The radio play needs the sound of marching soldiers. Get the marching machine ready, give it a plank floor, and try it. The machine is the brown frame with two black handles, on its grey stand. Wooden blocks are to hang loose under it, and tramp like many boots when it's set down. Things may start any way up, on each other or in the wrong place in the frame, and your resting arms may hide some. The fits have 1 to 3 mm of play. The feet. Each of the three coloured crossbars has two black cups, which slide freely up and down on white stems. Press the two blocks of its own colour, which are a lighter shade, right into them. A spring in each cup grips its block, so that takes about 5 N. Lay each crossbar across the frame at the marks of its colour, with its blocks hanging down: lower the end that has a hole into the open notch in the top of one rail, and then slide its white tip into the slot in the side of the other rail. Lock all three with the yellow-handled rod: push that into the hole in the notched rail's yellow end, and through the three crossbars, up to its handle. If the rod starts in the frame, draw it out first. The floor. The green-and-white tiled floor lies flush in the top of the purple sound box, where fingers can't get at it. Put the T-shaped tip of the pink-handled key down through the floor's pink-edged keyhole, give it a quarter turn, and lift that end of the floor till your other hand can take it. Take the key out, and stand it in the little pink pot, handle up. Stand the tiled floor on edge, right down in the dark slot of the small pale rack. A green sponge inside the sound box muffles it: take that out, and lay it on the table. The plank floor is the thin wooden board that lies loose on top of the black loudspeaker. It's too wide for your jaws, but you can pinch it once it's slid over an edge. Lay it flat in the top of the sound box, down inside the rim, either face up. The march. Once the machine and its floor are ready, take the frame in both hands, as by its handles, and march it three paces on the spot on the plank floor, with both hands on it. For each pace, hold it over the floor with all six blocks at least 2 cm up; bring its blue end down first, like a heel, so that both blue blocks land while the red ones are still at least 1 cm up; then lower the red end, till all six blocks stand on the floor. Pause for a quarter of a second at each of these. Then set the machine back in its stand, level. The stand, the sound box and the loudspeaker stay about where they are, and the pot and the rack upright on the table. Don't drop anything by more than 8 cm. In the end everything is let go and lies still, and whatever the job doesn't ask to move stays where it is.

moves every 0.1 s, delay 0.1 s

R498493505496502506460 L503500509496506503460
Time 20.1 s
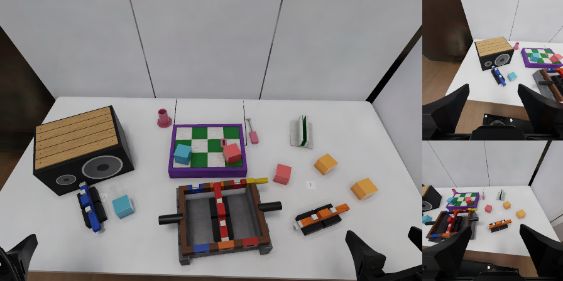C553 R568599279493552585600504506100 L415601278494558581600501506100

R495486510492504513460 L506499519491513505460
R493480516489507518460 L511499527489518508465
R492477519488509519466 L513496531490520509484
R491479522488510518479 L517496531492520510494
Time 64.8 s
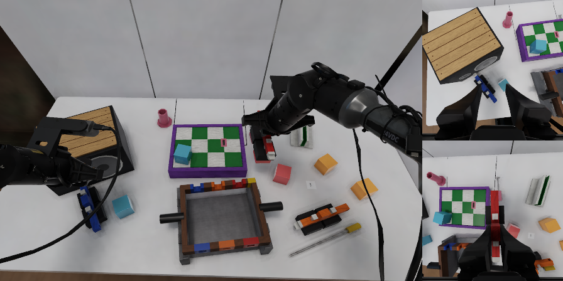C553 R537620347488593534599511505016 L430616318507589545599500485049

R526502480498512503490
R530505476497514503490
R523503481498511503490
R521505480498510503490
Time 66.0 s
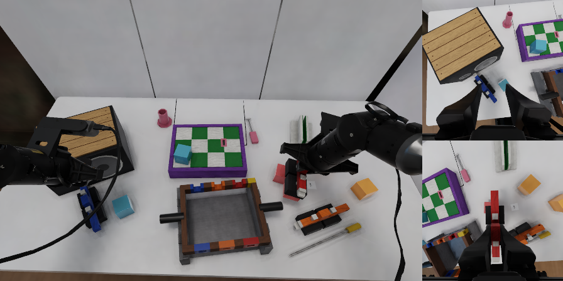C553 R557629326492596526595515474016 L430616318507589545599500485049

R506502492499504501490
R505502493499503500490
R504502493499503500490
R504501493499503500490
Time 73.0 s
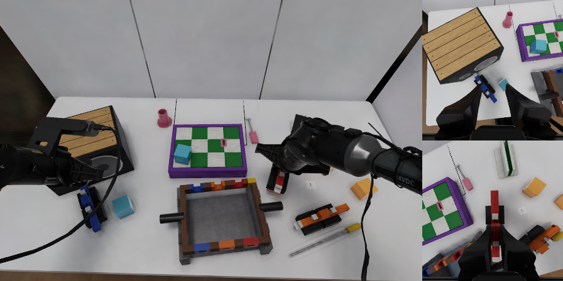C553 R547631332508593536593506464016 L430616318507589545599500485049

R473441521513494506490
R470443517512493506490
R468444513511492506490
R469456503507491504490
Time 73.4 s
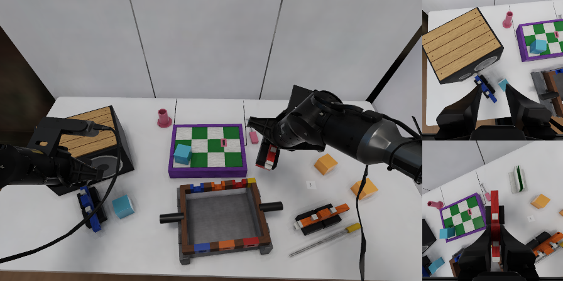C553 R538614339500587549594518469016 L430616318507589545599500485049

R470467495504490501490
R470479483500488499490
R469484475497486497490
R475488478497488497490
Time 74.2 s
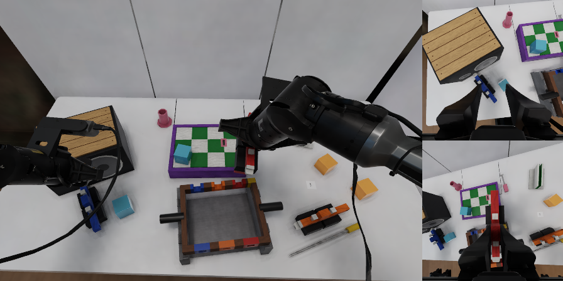C553 R522604328490590543598515490016 L430616318507589545599500485049

R492512463492487492490
R495512467492489492490
R499518467492489491490
R502522467491490491490
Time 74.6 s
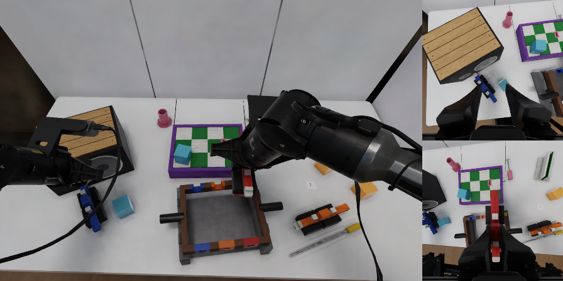C553 R519607318491593535600509500016 L430616318507589545599500485049

R502516476494492493490
R502521481495494494490
R501526485496494495490
R500522490498495497490
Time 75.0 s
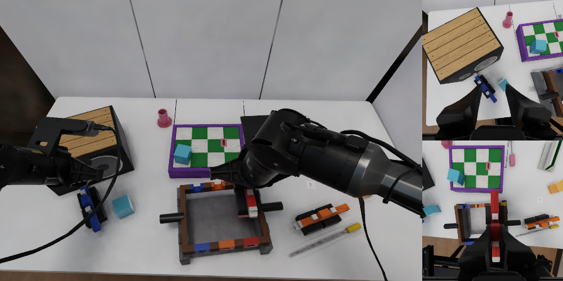C553 R520615309497597526600501507016 L430616318507589545599500485049

R498523495499496499490
R496523499
R495520500
R496519501
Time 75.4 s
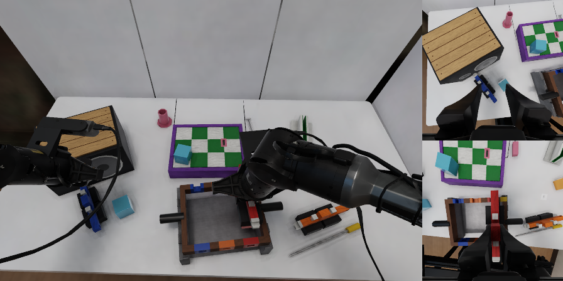C553 R521622307498597524600500510016 L430616318507589545599500485049

R496516502
R497515502
R497512503
R498511503
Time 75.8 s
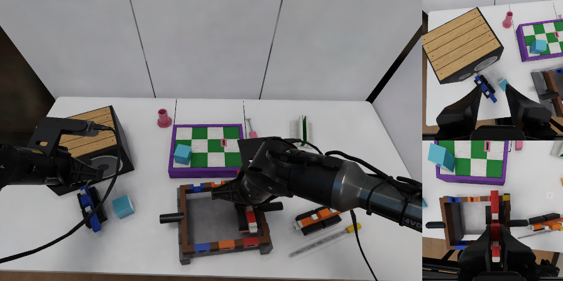C553 R520627306497597523600501510016 L430616318507589545599500485049

R498510503
R498510502
R498511502
R499510503
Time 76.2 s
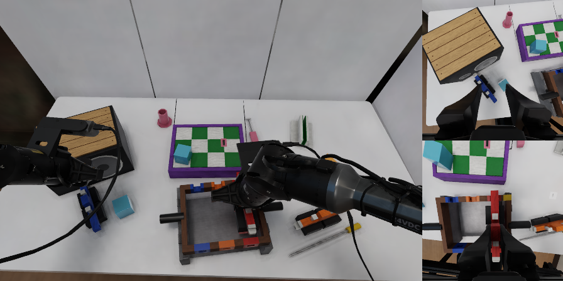C553 R520630306497597523600501510016 L430616318507589545599500485049

R499507503
R498504502
R498503502
R498503502
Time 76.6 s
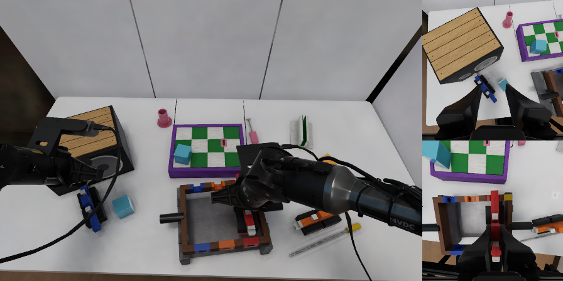C553 R520632306497597523600501510016 L430616318507589545599500485049

R499502502
R499502502
R499502502
hold
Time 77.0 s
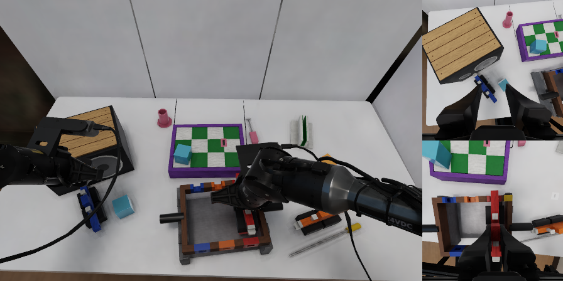C553 R520632307497597524599500510016 L430616318507589545599500485049

hold
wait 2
R500501500
R500502500
R500503500
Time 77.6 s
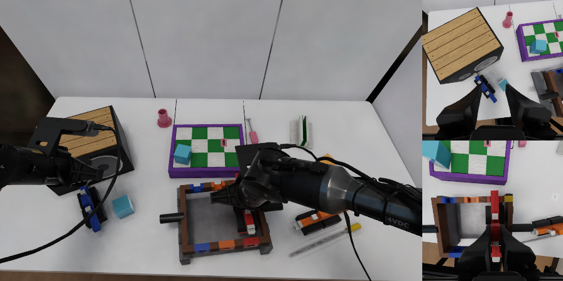C553 R520632307497597524599500511016 L430616318507589545599500485049

R500503499
R500503499
R501503500
R501502500
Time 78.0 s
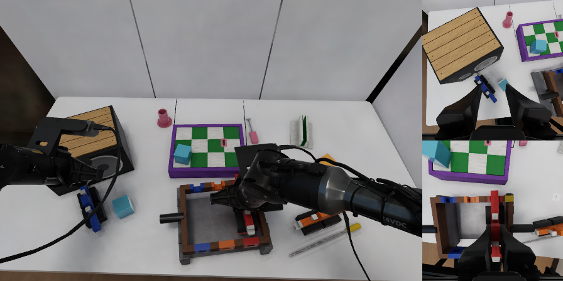C553 R520633307497597524599500511016 L430616318507589545599500485049

R501502500
hold
hold
hold
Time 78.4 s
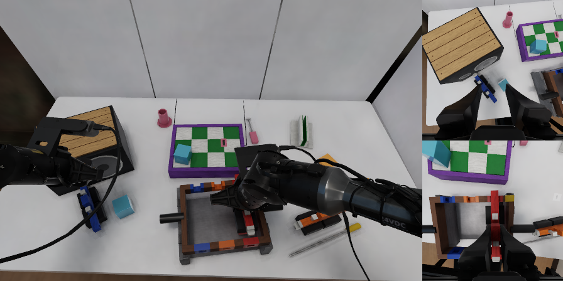C553 R520634307497597524599500511016 L430616318507589545599500485049

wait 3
R500502500
R500503500
R500504500
R500505501
R500505503
R500505505500501500490
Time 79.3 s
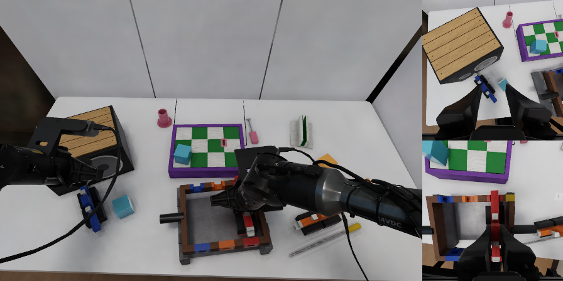C553 R520635307497597524599500511016 L430616318507589545599500485049

R499506505503501500490
R498507505507500501490
R499506503509500501490
R499506500509500501490
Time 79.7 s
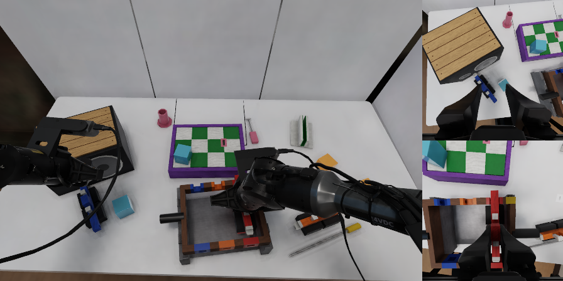C553 R520638308498596528599499511016 L430616318507589545599500485049

R500503498506500501490
R500501497
R501500496
R501500495
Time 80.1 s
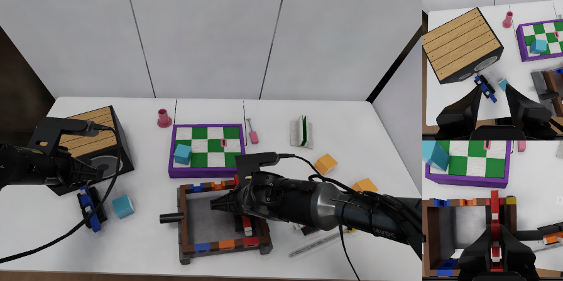C553 R520639308497594534599499510016 L430616318507589545599500485049

R501500493
R501500493
R502500492
R502500492
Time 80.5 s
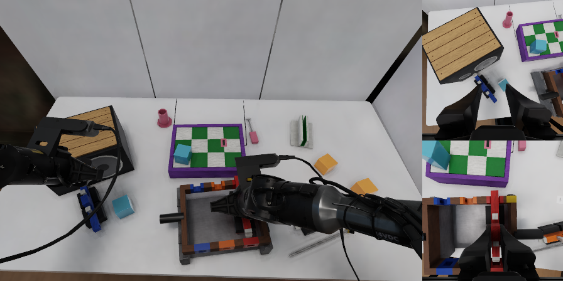C553 R520639307497594535599500511016 L430616318507589545599500485049

R502500494
R501500496
R501500497
R501499497
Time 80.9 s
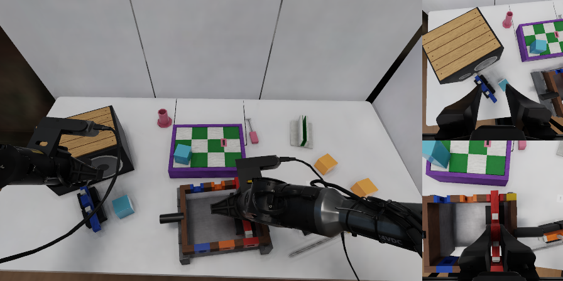C553 R520639306497594535599500511016 L430616318507589545599500485049

R502499497
R501500497
R501500498
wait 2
R501500497
R500500496
R501500494
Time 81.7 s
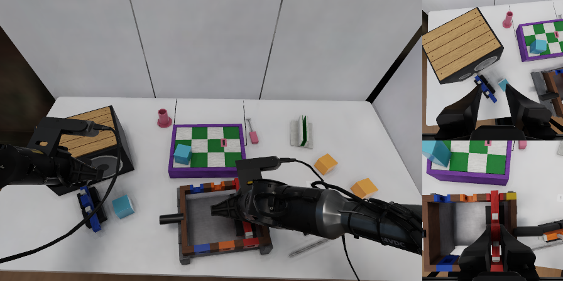C553 R520639306496594535599500511016 L430616318507589545599500485049

R501500492
R501501493
R501500496
R501500498
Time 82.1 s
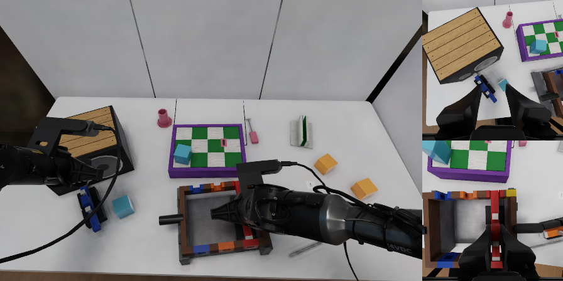C553 R520639304496594535599500511016 L430616318507589545599500485049

hold
hold
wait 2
R501501500500500499515
R501501501500500499515
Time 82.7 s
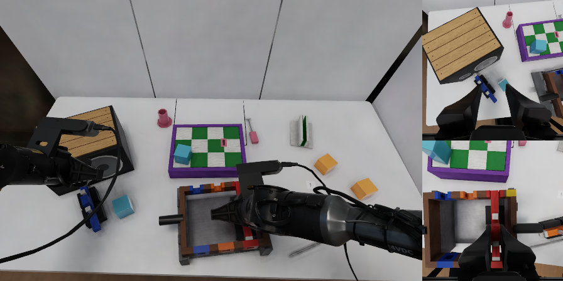C553 R520639303496594535599501510017 L430616318507589545599500485049

R501501501500501499511
R502501503
R501494500
R501487497500500500500
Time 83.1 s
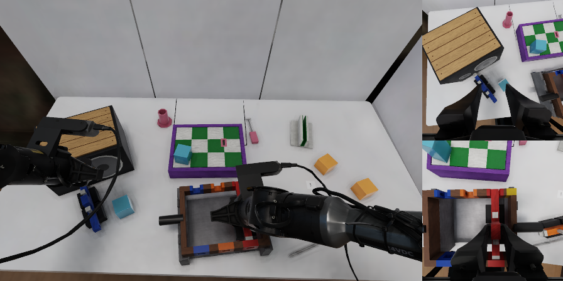C553 R520639303497594535599500511029 L430616318507589545599500485049

R501476494
R500467492
R500466494500503502514
R502468497500506502514
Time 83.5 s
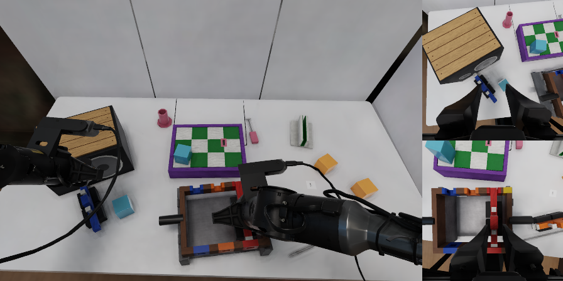C553 R521632300497594535599499511033 L430616318507589545599500485049

R507476506499512503507
R510482513499517504500
R513488518500522505500
R516491521500525505500
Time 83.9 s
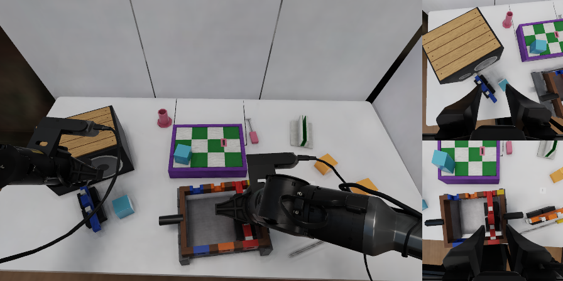C553 R522625299499594534600500504043 L430616318507589545599500485049

R518493520500526505500
R520494520500526504500
R522496517500526504500
R523498516499526503500
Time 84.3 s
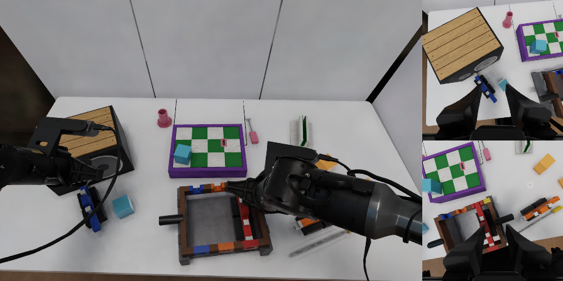C553 R529623305505594534597503475043 L430616318507589545599500485049

R524500514499526502500
R525501512499526502500
R527504510498526501500
R528507508497526500500
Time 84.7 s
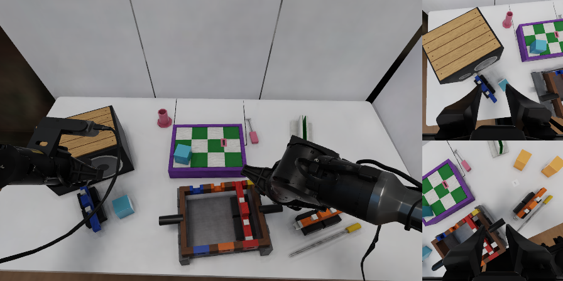C553 R538623308513594530586505450043 L430616318507589545599500485049

R530509505497526499500
R531511502496526498500
R532513498495526497500
R533515495495526496500
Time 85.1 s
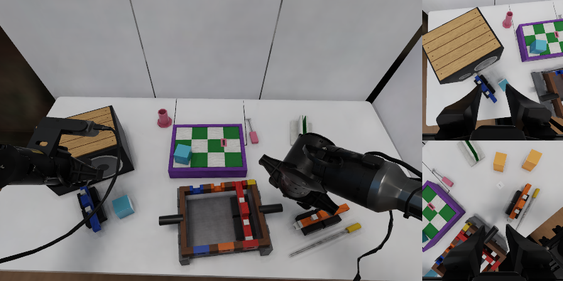C553 R545625309520595525572503431043 L430616318507589545599500485049

R532515493495524495500
R528514493495521495500
R524512494495518496500
R516509496497512497500
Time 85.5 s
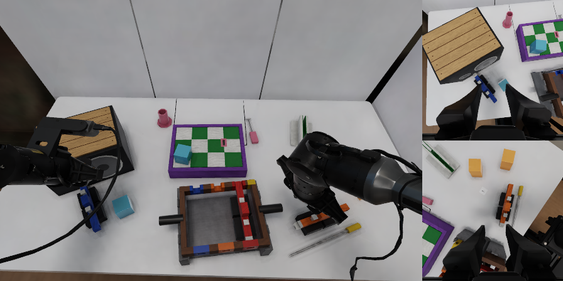C553 R556629307529595513552496414043 L430616318507589545599500485049

R513508496497510498500
R512507495497510498500
R513507495497510498500
R512507495497509498500
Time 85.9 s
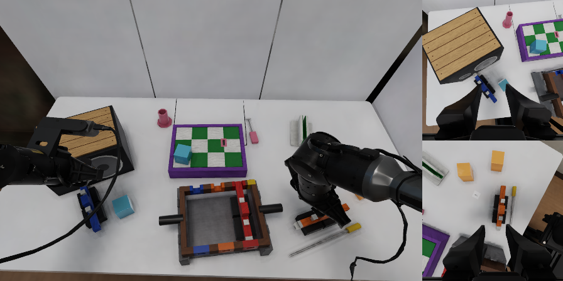C553 R559631305532594509544494410043 L430616318507589545599500485049

R511507496497509497500
R511507496497509497500
R511507495497509498500
R510506496497507498500
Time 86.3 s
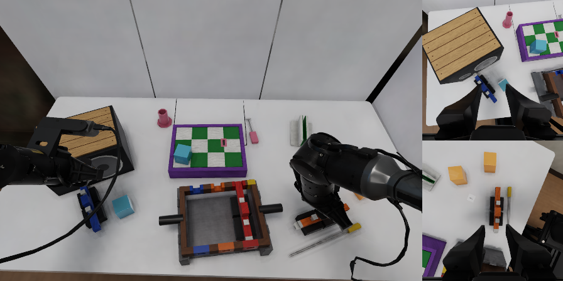C553 R562632304534594505537491408043 L430616318507589545599500485049

R507504498498505499500
R504503499498504499500
R504503499498503499500
R504503499498503499500
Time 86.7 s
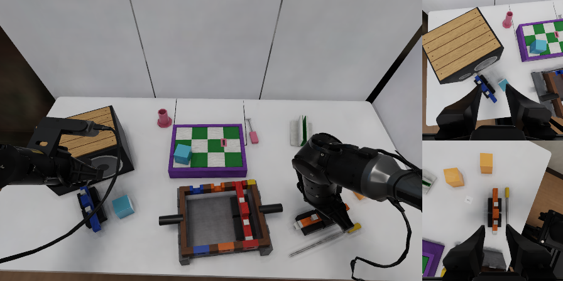C553 R563632303535594503535490407043 L430616318507589545599500485049

R503503500499503499500
R502502500
hold
hold
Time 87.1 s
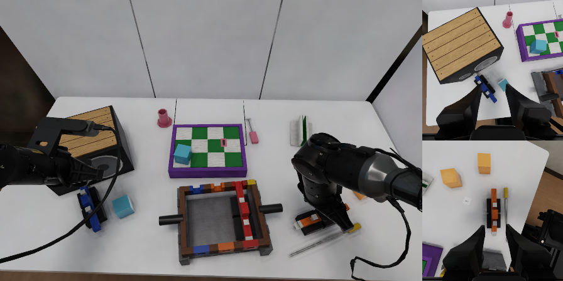C553 R563633303536593501533489406043 L430616318507589545599500485049

hold
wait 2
R505512501
R509524502
R508522502
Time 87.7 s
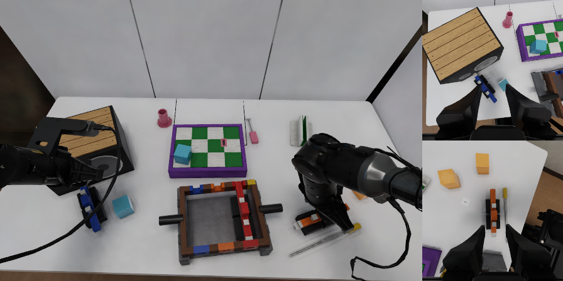C553 R565635303536593500531488406043 L430616318507589545599500485049

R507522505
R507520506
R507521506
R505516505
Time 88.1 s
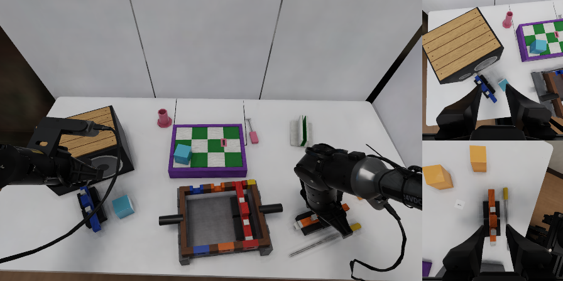C553 R567641302536593499530487406043 L430616318507589545599500485049

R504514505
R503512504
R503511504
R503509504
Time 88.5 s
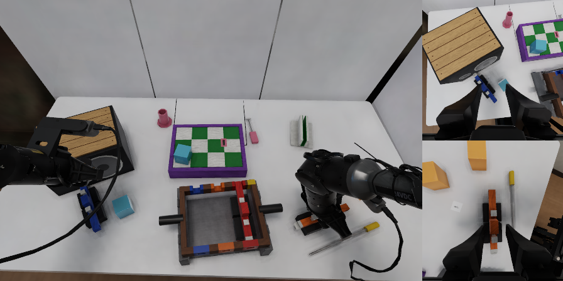C553 R569646303536593499531487406043 L430616318507589545599500485049

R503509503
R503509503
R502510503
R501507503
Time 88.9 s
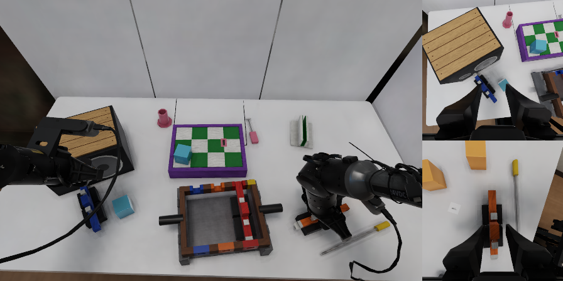C553 R570649303536593499531487406043 L430616318507589545599500485049

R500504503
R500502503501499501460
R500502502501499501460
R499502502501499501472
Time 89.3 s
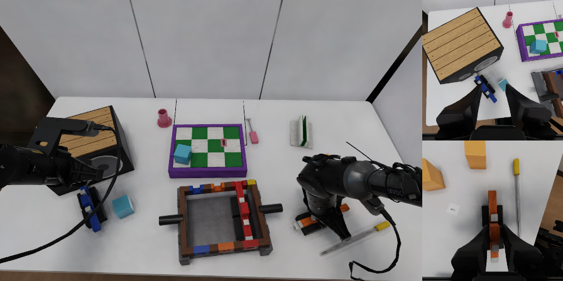C553 R571650303536593499530488406022 L430616318507589545599500485049

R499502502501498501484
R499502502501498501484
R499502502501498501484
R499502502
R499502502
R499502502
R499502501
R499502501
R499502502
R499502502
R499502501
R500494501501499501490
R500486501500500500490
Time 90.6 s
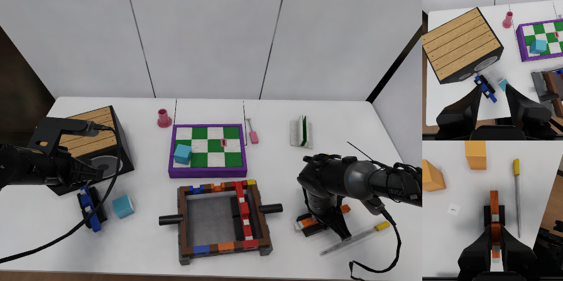C553 R571650303536593500530488405016 L430616318507589545599500485049

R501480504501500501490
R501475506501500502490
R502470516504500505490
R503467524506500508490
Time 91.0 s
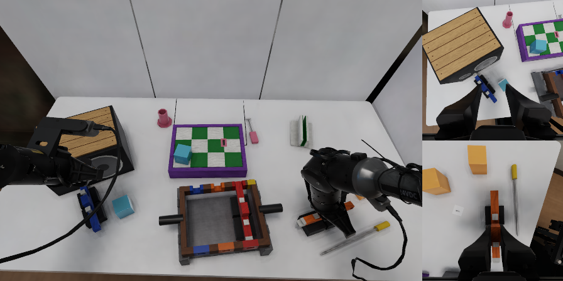C553 R571645305535594500529489405016 L430616318507589545599500485049

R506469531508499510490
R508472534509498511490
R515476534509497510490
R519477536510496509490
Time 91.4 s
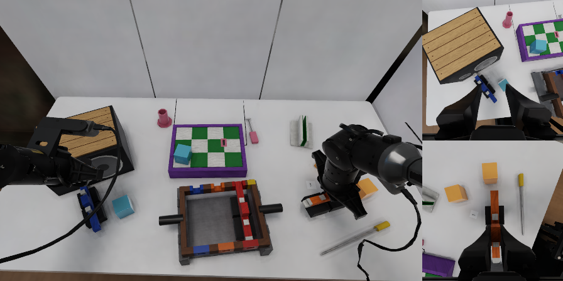C553 R574637312527596505528497404016 L430616318507589545599500485049

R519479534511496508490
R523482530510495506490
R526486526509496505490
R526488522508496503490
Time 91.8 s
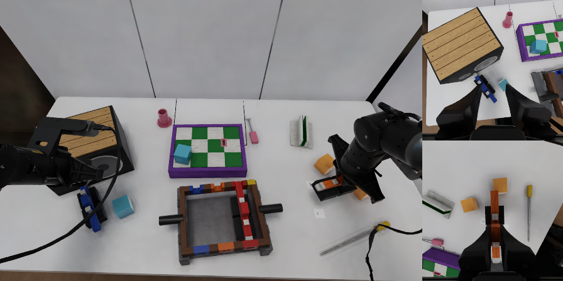C553 R583632321518598512529506405016 L430616318507589545599500485049

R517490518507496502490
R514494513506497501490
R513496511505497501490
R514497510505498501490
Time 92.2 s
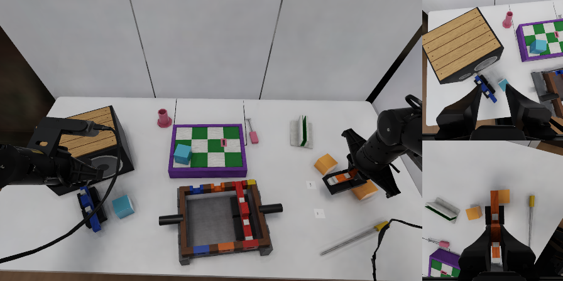C553 R590631324515598516530511405016 L430616318507589545599500485049

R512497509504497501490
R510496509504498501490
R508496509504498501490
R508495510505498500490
